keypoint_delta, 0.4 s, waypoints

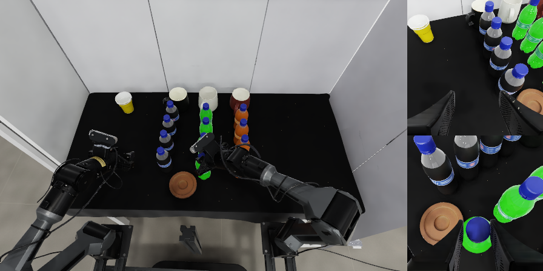R -20 751 375, -48 76 44, 67 0 74, 29. L -277 688 361, 22 70 68, 95 0 -31, 51. Camera 912, -2 85 52, 100 2 0

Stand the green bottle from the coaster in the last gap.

R504495503505491522483492496 L500500500504500499496500502
